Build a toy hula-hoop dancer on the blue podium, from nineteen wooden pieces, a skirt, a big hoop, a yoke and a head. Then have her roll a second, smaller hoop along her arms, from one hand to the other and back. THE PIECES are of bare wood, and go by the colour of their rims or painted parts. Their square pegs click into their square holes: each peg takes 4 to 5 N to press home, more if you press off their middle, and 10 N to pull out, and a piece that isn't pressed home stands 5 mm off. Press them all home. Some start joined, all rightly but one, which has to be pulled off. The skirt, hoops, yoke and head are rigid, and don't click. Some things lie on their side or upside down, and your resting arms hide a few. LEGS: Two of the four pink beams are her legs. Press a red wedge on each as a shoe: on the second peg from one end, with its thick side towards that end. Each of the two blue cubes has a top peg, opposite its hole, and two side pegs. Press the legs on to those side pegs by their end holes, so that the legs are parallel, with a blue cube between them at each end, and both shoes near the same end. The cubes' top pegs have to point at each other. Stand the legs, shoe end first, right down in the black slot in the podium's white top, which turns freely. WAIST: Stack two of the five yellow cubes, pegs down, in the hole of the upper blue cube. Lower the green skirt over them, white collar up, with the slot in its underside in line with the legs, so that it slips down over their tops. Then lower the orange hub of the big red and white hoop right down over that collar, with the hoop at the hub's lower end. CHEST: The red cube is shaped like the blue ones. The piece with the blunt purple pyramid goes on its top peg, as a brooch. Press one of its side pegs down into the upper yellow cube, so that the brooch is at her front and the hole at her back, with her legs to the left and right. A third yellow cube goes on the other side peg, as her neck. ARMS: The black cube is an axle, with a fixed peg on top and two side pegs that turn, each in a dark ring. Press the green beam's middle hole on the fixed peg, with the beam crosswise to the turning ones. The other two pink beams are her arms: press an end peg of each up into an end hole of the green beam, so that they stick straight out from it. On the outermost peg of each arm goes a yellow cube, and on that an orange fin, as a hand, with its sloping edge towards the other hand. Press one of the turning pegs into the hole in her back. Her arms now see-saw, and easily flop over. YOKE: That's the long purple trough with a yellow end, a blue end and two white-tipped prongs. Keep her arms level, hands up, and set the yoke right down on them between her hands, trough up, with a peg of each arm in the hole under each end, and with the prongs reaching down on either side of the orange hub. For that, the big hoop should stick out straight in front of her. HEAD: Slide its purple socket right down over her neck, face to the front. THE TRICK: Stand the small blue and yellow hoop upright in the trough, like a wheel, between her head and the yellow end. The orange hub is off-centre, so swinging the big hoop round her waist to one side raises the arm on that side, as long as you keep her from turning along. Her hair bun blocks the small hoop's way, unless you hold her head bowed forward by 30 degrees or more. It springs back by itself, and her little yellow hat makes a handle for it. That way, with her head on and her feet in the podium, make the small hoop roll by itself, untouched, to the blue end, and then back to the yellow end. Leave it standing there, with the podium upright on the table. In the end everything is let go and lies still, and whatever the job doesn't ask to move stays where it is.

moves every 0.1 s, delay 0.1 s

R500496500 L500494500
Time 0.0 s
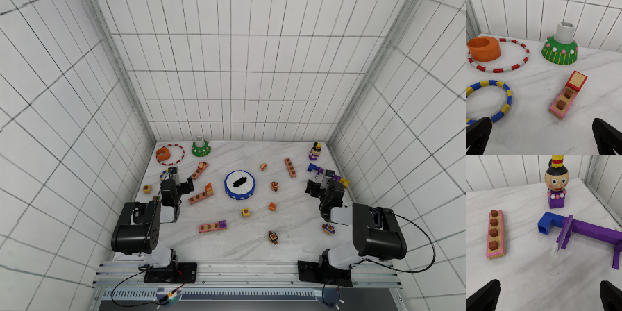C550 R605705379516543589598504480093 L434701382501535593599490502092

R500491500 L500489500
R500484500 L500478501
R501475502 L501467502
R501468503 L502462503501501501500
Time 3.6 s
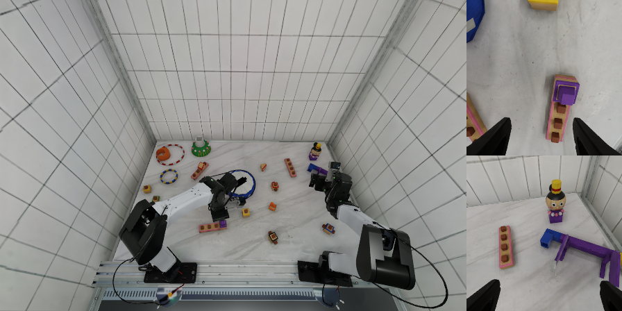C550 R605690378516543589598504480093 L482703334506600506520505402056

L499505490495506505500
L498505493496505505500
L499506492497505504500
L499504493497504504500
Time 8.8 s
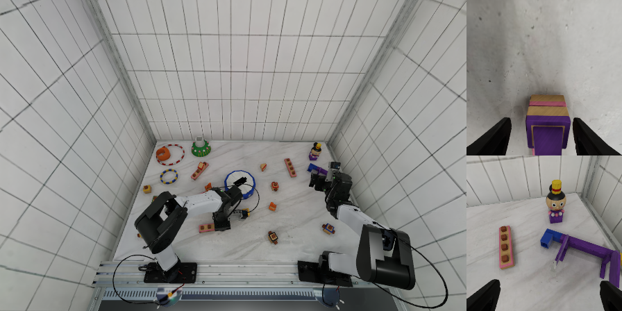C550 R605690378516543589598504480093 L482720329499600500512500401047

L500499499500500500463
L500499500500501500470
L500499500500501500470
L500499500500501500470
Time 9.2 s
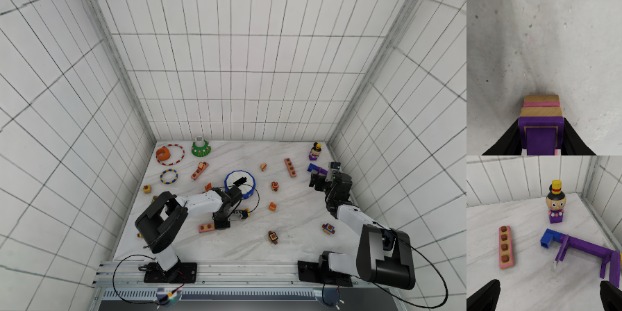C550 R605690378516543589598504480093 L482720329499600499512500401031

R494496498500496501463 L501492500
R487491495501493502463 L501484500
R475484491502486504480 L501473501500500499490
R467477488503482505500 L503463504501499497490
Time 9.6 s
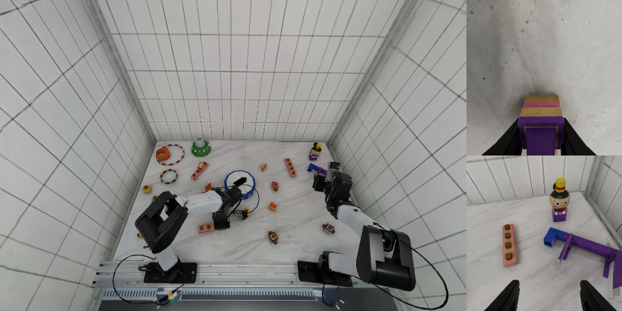C550 R603689378512544589598506484056 L482719328498600498512498401031

R459475484503477506500 L507457506503496492490
R455476481502474507500 L509455506504494489490
R453478479501473507500 L510460504504491485490
R453479479500473507500 L512465506505488482490
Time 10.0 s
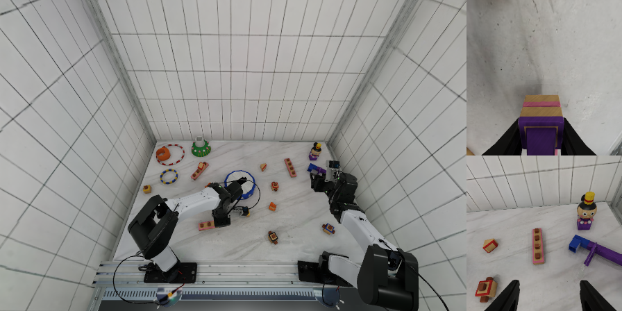C550 R593680374492539592599512503056 L483710328503600500514499401031

R463487483499479505500 L511473506504489484490
R463487482499479505500 L513475507504489482490
R461486479499478505500 L514477507504489480490
R467487481500481504500 L512480507504490482490
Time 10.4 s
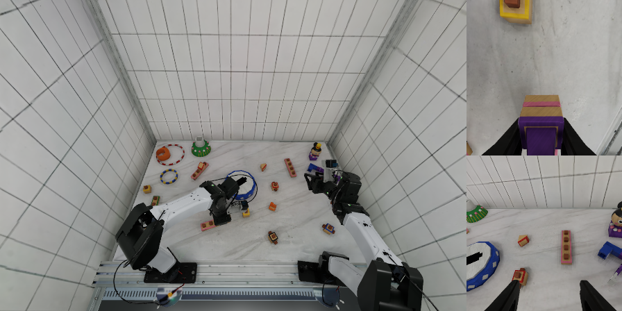C550 R583674370471537588596518523056 L486703328516599503524499403031

R465482480501480505500 L515475509505490479490
R463482478501478505500 L518472511505490477490
R468485481501481504500 L515475511505491480490
R465482478501479505500 L517471511505491477490
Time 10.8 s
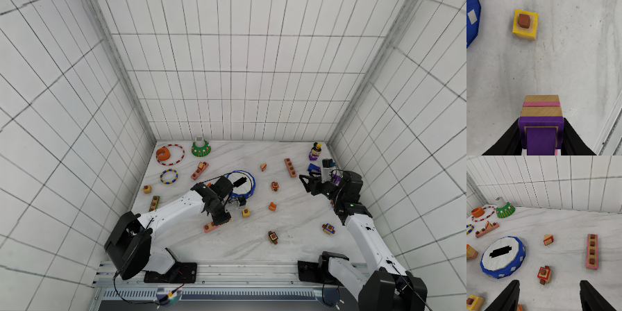C550 R574669366454533582589522540056 L488699328530595506532496406031

R462480474501477506500 L519468511505490475490
R457476470501474506500 L521463512505490471490
R455473468502472507500 L523458513506490469490
R456473466501472507500 L524455513506491468490
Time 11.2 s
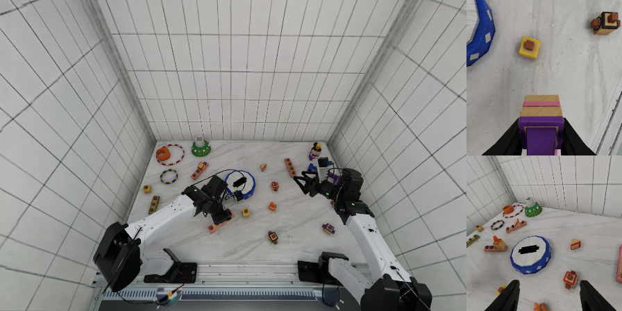C550 R563662361436529571577526558056 L491693329547587511540490409031

R457474466500472507500 L523453513506492467490
R458475465500472507500 L523450513506494466490
R459475464500472507500 L523447513506495466490
R461477464499472507500 L522444512507498466490
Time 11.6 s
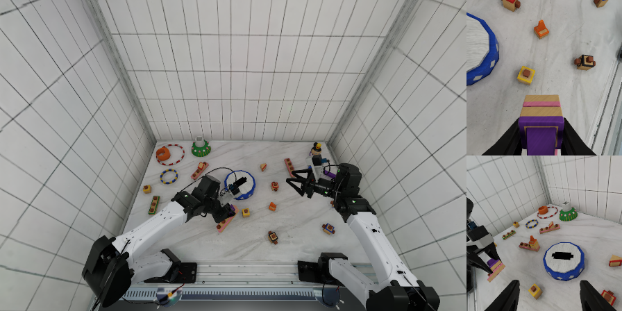C550 R552653354420523555559528575056 L495686330564575516544481412031

R463478465498472507500 L522441511507499465490
R464477465498473507500 L520440509508501466490
R465477465498473507500 L518439507508502466490
R467479467497476506500 L516438506509504468490
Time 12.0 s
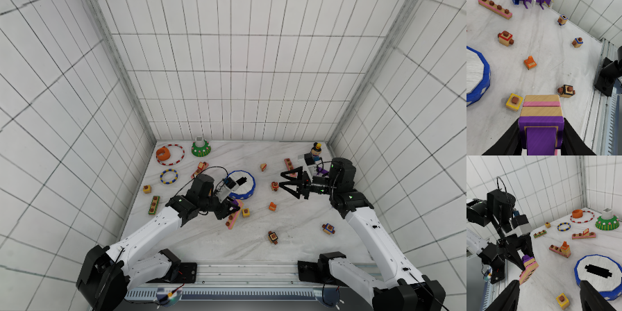C550 R538644344405515528531529590056 L500675331583553519540467414031

R468480471497478506500 L514437505510504469490
R471485479498483505500 L513437504511506471490
R473489485498488504500 L511438502512506472490
R479494491499493503500 L509439500512507474490
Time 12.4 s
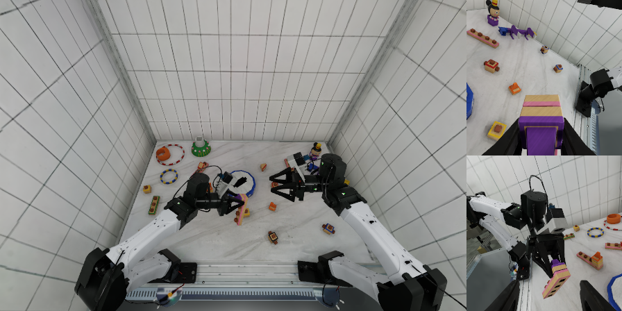C550 R527639336401511506509532594056 L504665332593531517530459414031

R483495495499497502500 L507441499512508475490
R491497500 L506444498512508478490
R495500503 L504450499512508480490
R498502504 L502456498512507483490
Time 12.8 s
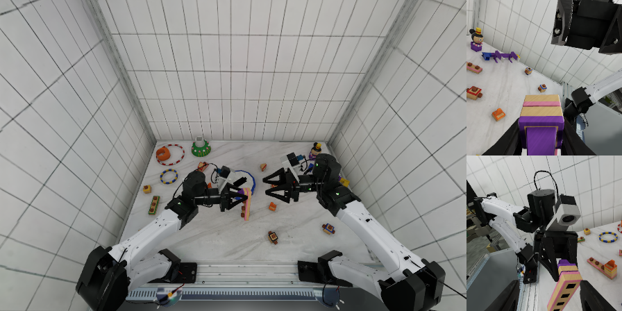C550 R522637334400508501503532595056 L507655332599513511516457411031

R498503503 L500460498512506486490
R498503503 L499464497511505488490
R498503502 L499467497511504489490
R498503502 L498468498511503490490
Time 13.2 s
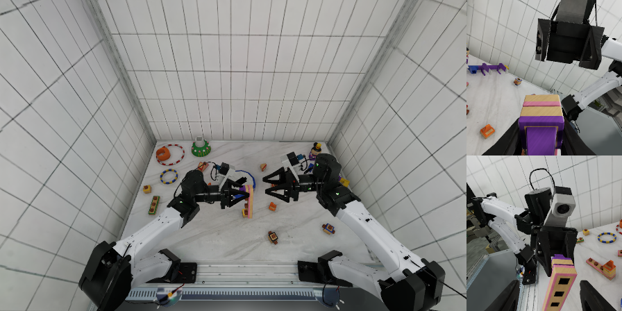C550 R522637334400508501504532595056 L508649331600503505506458409031

R498503502 L498470499511502491490
R498503502 L498470499511502491490
R498503502 L498470500511502491490
R498503501 L497472500510501492490
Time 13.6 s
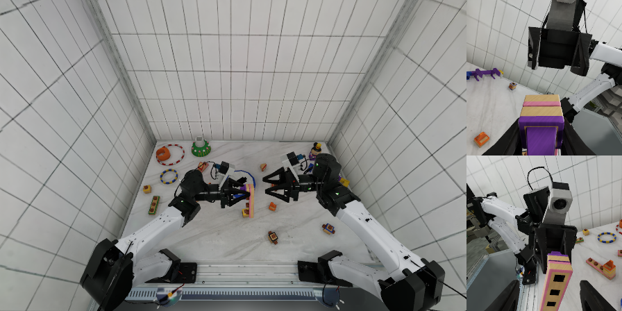C550 R522637335400508502504532595056 L508647330600499502502459409031

R499503501 L496473501510501492490
R499503501 L496474501510500493490
R499503501 L496476502510499494490
R499503501 L496477501510499494490
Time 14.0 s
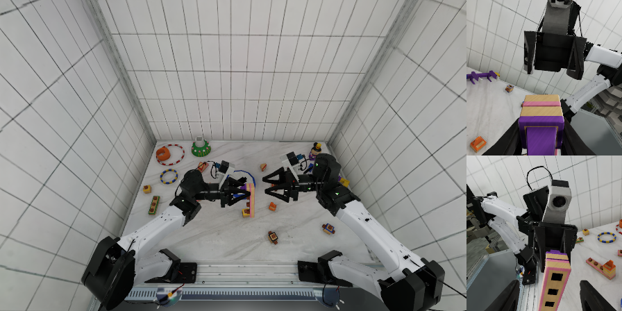C550 R522637335400508502504532595056 L508646330600497500499460408031

R499503501 L496477501510499494490
R499503501 L496477501510499494490
R499503501 L496478502509498495490
R499503501 L496479502509498495490
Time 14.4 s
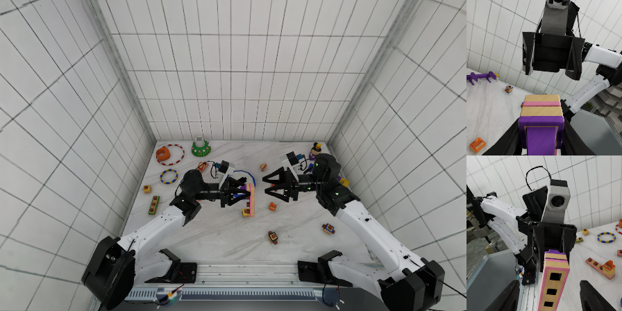C550 R522637335400508502505532595056 L508645330600496500498460408031

R500503500 L496479502509498495490
R500502500 L496479502509498495490
R500502499 L496479502509498495490
R500502499 L496479502509498495490
L496479502509498495490
L496479502509498495490
L496480502509498495490
L497482501507499496490
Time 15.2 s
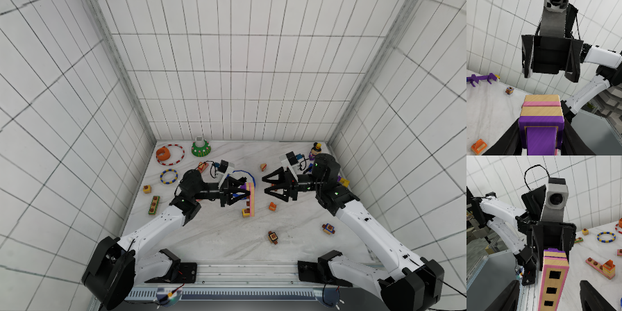C550 R522637335400509502505533594056 L508644331600495500498462408031

L498486500506499497490
L498490499504499498490
L498492499503499498490
L499492499503500498490
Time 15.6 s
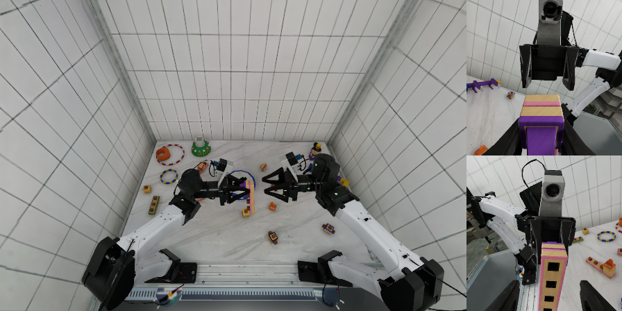C550 R522637335400509502505533594056 L508642331600493500498465406031

L499493499503500499490
L499494499
L499494499
L499495499
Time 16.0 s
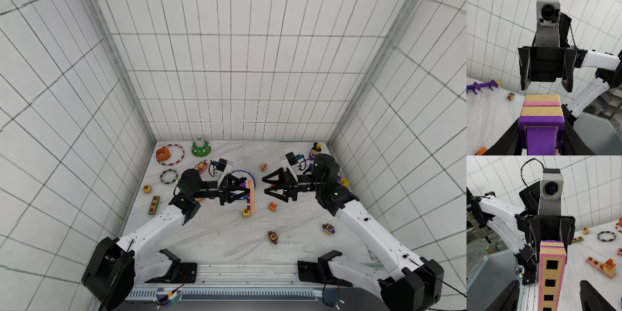C550 R522637335400509502505533594056 L508641331600493500498466406031

L499495499
L499495500
L499495499
L499496499
L499498499
L499498500
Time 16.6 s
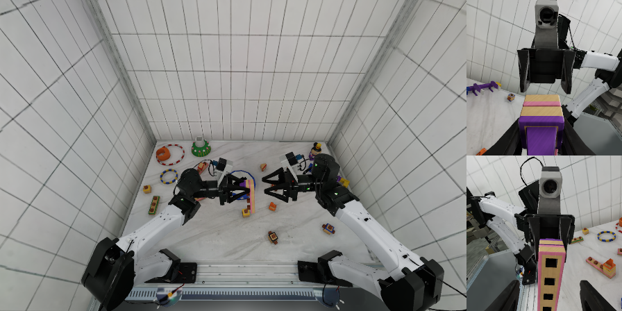C550 R522637335400509502505533594056 L508640331600492500498467406031

hold
hold
hold
hold
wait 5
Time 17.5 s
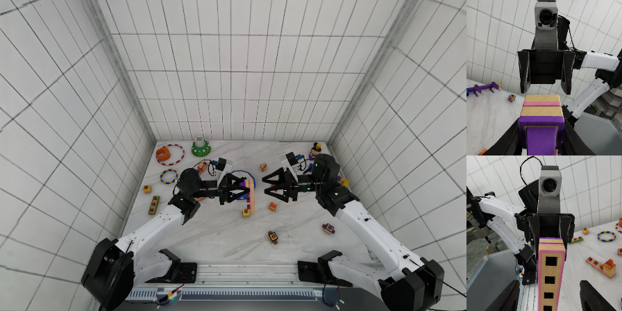C550 R522637335400509502505533594056 L508640331600492501498467405031

hold
R494501502499500500500
R487503504497500500500
R482503505
R482504507
R485503508
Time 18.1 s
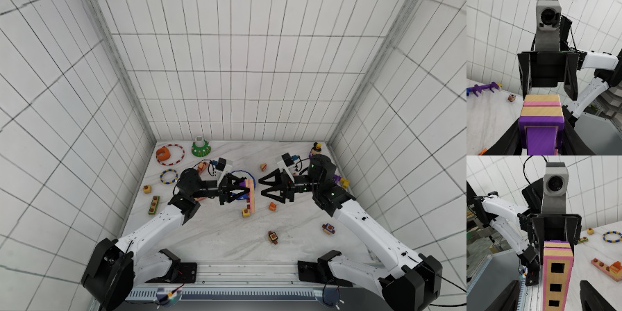C550 R518638334400509499502535594056 L508640331600492501498467405031

R488501508
R492500508
R492501508
R491501507
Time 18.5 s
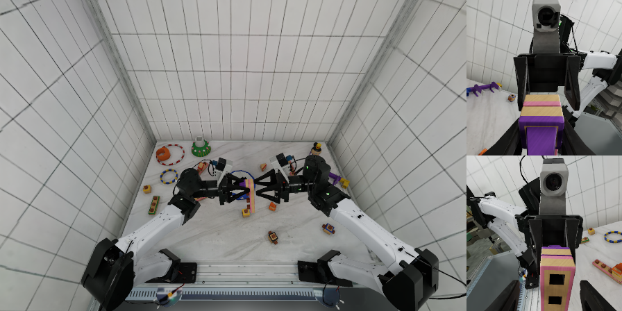C550 R515638334400509499503535594056 L508640331600492501498467405031

R489501506
R489500506
R492500507
R495499507
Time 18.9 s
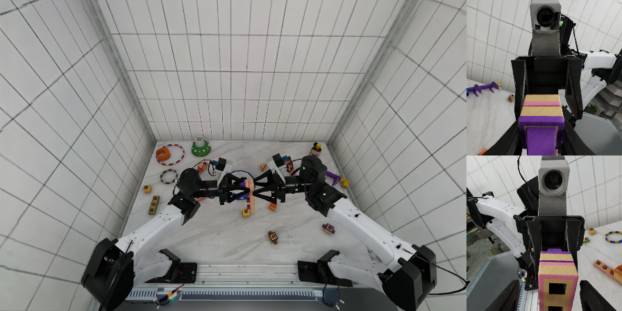C550 R512639334400509499503536593056 L508640331600492501498468405031

R498498507
R498498506
R498498506
R498498505
R498498505
R498498505
R498498505
R498498505
R498498505
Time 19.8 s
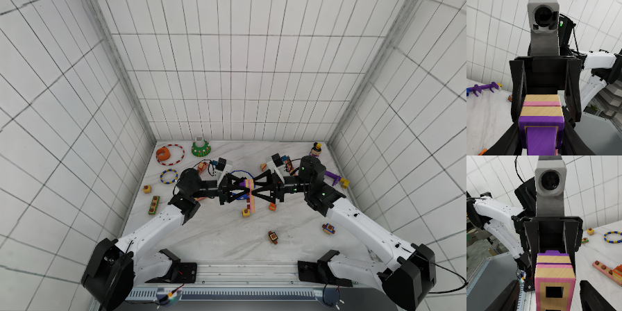C550 R511639334400509501504536593056 L508640331600492501498468405031

R499497503
R500496502
R500495501
R500495501
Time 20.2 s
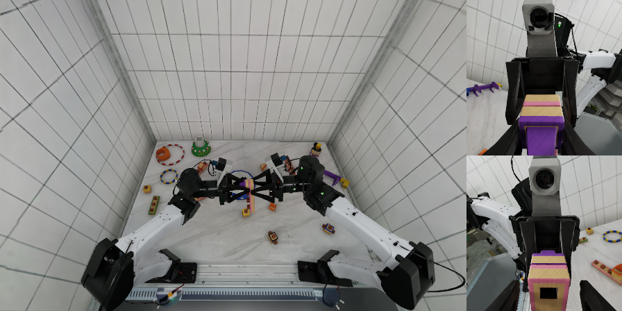C550 R511640335400510501504536593056 L508640331600492501498468405031

R500495501
R500495501
R500495501
R500496501
R500497500
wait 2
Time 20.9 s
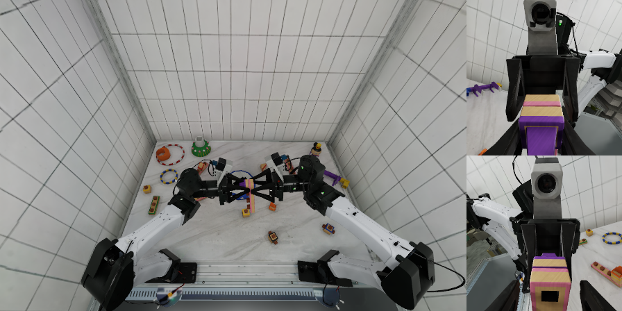C550 R511639335400509501504535593056 L508640331600492501498468405031

R501499501500500500460
R501499502500500500460
R501499501500500500463
R501499501500500500471
